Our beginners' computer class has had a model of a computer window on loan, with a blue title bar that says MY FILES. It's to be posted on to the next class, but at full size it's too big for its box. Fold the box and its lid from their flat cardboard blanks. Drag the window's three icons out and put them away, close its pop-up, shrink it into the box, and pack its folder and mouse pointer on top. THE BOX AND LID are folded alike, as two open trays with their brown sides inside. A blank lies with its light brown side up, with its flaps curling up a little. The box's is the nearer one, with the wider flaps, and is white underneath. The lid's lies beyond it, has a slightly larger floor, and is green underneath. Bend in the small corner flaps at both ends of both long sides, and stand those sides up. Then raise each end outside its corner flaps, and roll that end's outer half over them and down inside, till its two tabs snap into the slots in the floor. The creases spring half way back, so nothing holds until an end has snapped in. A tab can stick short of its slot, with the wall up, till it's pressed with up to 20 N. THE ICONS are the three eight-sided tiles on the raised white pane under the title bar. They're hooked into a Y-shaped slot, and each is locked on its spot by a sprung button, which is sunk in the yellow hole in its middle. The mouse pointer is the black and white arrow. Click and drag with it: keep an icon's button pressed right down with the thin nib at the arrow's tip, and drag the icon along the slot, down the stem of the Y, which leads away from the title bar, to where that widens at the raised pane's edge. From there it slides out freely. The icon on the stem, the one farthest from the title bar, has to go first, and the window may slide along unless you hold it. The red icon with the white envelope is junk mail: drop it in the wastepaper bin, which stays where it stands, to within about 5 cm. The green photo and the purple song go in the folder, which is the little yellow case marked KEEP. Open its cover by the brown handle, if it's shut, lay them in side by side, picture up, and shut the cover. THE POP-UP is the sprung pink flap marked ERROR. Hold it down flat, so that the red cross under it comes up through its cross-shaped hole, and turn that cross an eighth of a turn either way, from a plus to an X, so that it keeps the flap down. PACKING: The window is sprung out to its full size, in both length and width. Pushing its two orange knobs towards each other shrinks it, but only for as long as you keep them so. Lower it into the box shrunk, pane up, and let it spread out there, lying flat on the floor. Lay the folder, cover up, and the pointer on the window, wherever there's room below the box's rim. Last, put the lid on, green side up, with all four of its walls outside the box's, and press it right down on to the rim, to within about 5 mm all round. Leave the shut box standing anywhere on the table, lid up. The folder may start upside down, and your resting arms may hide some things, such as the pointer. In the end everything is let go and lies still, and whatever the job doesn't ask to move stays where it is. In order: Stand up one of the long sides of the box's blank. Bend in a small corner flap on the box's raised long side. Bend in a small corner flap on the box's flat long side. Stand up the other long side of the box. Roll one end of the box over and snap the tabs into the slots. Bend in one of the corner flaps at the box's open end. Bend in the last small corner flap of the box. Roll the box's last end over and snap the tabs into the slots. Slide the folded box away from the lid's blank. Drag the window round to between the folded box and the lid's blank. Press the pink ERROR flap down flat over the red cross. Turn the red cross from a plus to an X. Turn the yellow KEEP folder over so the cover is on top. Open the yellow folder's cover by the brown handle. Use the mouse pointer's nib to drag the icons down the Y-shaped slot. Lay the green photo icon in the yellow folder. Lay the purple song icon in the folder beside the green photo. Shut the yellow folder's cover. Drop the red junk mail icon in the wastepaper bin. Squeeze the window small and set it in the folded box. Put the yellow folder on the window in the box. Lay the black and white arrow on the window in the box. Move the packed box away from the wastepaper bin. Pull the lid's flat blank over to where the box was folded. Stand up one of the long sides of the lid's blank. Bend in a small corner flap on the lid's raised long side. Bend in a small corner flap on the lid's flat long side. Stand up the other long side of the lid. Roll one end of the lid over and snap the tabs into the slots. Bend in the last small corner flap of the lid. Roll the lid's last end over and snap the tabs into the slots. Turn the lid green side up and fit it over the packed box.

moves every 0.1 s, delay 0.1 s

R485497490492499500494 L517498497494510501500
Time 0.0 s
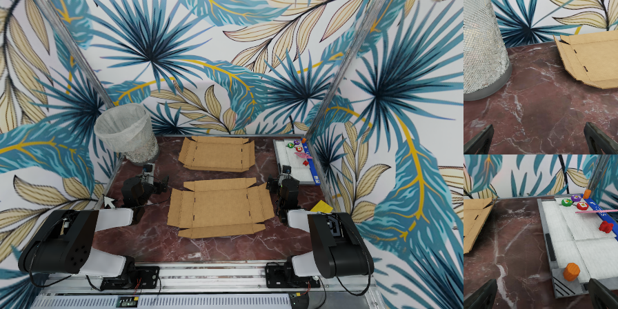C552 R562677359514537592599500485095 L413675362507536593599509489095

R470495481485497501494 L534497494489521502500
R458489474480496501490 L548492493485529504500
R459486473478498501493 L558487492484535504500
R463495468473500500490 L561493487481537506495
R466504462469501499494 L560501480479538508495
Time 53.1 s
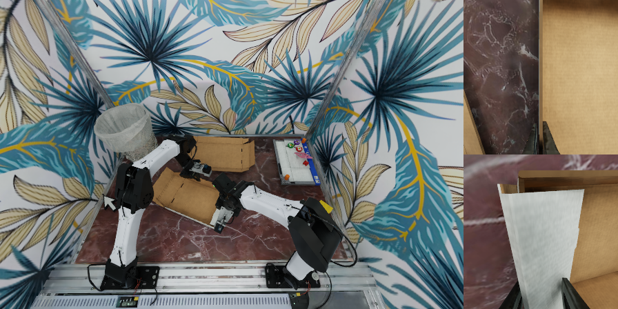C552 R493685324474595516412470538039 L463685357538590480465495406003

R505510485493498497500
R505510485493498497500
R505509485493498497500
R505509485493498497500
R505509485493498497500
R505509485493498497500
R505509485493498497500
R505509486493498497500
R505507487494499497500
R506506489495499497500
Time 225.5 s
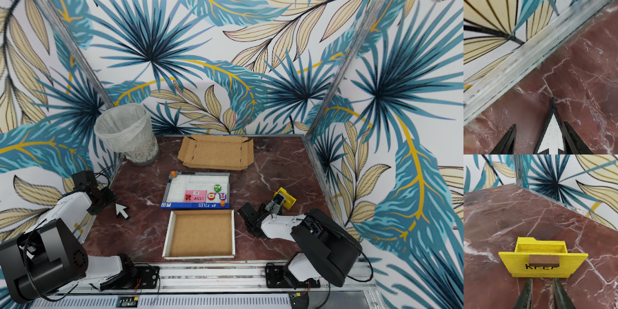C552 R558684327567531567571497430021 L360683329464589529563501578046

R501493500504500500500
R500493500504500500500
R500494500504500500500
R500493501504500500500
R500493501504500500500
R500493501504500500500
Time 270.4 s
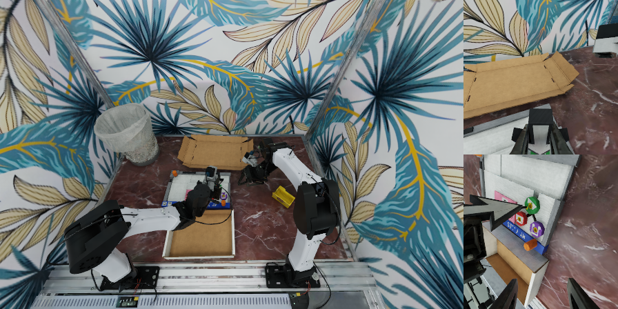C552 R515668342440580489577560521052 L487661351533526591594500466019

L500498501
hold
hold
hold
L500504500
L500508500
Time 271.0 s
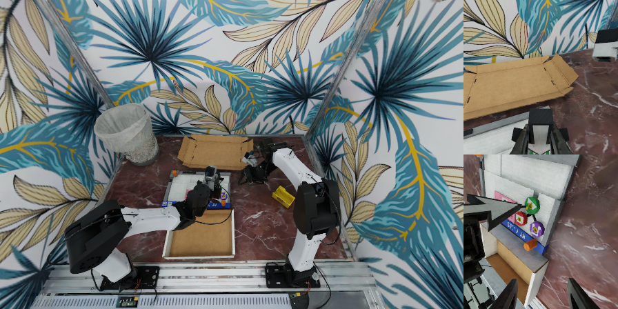C552 R515668342440580489577560521052 L487660352532524591594499467019

L500512500
L499514499
L498516498499501502490
L497517497498501502490
L497518497497501504490
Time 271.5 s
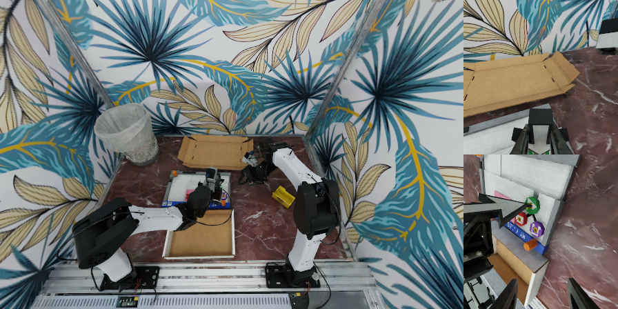C552 R515668342440580489577560521052 L487664352532524591594499467019

L497522496495501505490
L497521500495501505490
L496520504496501505490
L496520508496501505490
L497519510496501505490
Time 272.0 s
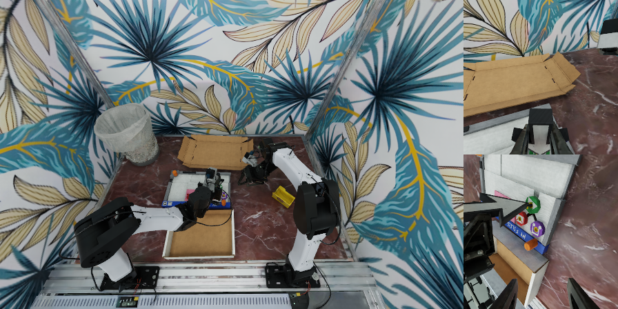C552 R515668342440580489577560521052 L487664352532523592595499468019

L496518512495501506490
L495518513495501506490
L495518512495501506490
L495518512495501507490
L495518508495501507490
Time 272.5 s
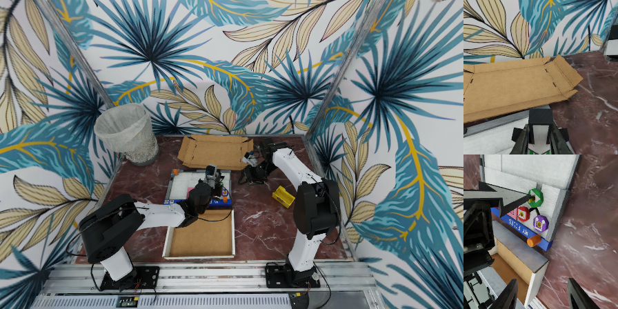C552 R515668342440580489577560521052 L487664356532522592595497468019

L495518505495501507490
L497511501497502505490
L499504499499502503490
L500496500500502502490
L500489500501501501490
L500482501
L500475501502501500490
L498469501501501501490
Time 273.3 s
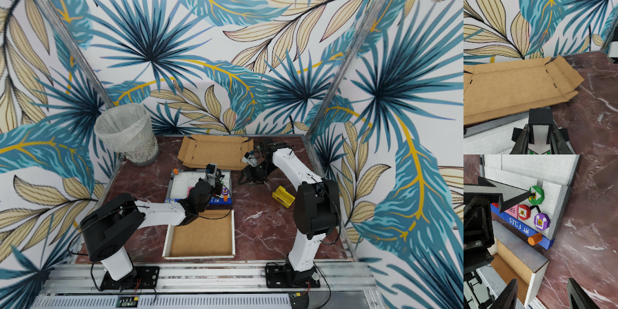C552 R515668342440580489577560521052 L488663357532523592595497468019

L498467500500501502490
L497474500
L497484500
L497493500499501503490
L497495500
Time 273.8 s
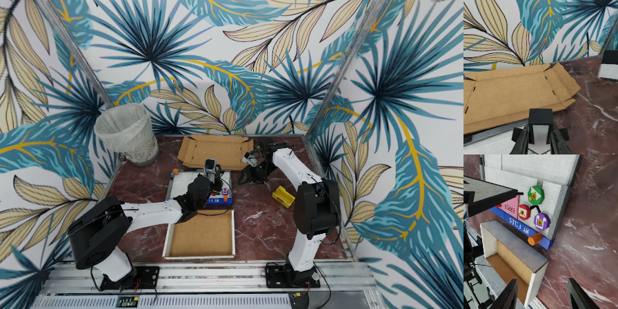C552 R515668342440580489577560521052 L488656358532522592595497468019

L498493500
L498491501
L498490501
L498490501
L499490501
L498490501
L498490501
L498490501
L499490501
R504500508500499500500 L500493500501500501490
R506500515500498500500 L502496500501499501490
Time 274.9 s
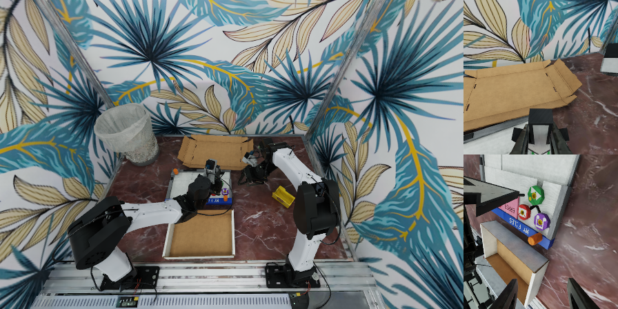C552 R515668342440580489577560521052 L487657357532524592595498468019

R508500519 L502497500500498501490
R509501515500497500500 L502499500
R511501510 L503502499500498501490
R508500504 L501507500
R506500500 L501510500
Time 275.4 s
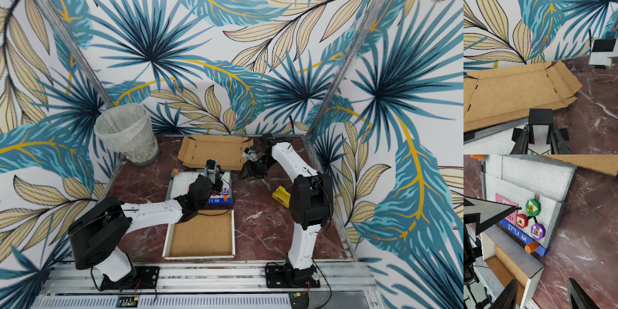C552 R516668349440580489576560524052 L488656357530524592595499469019

R505501498 L501512501
R504500498 L501512500
R504500499 L501512500
R504500500 L500510499
R504500500 L499509498
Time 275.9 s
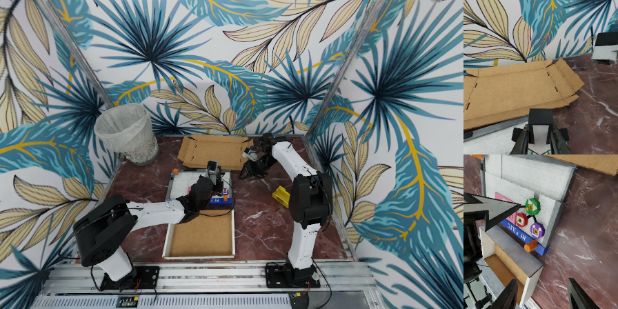C552 R516668349441580488576560524052 L488659358530524592595499470019

R504500500 L499507498
R504501500 L499508498
R504501500 L499508498
R504501500 L499508498
R504501500 L499508498
R504501500 L499508498
R504501500 L499508498
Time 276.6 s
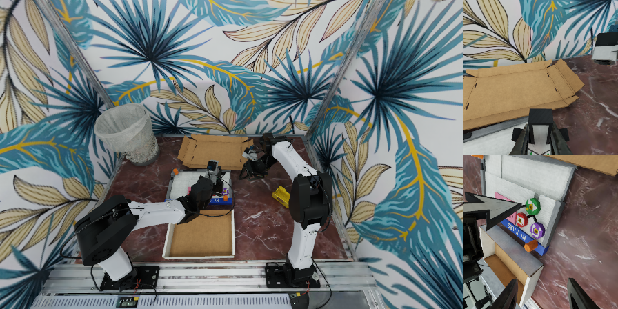C552 R516668349441580488576560524052 L488659358530523593595499470019

R503500500 L499507498
L499507498
L499507498
L499507498
L499507498
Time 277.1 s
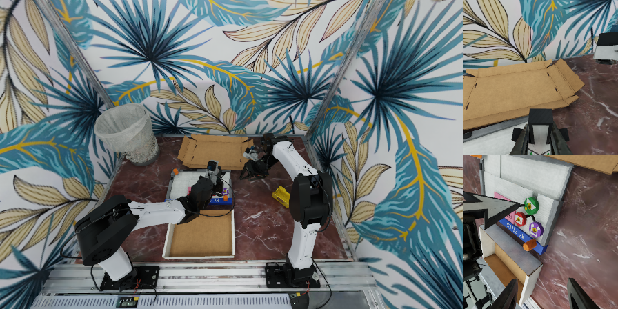C552 R517668349441580488576560524052 L488659358530523593595499470019

L499506498
L499503499
hold
hold
hold
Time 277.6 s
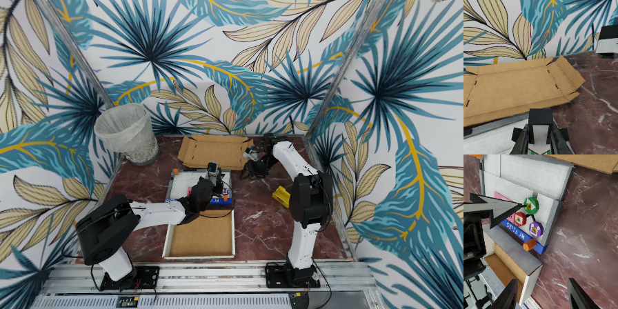C552 R517668349441580488576560524052 L488661357529524592595500470019

L501503500
L501506499
L501510499
L501513499
L500513499499500501490
L499512499498500502490
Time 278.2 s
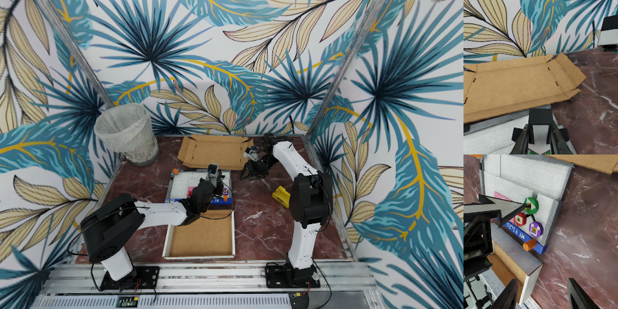C552 R517668349441580488576560524052 L488664357529525592595500470019

L499515498497500503490
L498521497495501505490
L497520501495500505490
L496516505496500505490
L496515509496500504490
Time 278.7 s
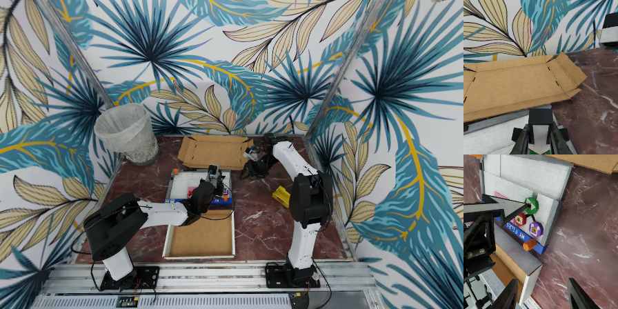C552 R517668349441580488576560524052 L488665357529524593596500470019

L496514512496500504490
L497514514496500504490
L496513515496500505490
L496513514496501505490
L496513513496501505490
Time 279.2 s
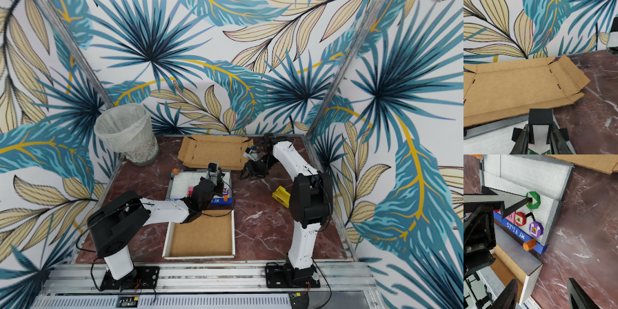C552 R517668349441580488576560524052 L488665361528523593596499471019

L497513510496501505490
L497513506496501505490
L500505503498502504490
L502497501499502502490
L503490501500502500490
L503483501501502499490
L503475502
L502469503502501498490
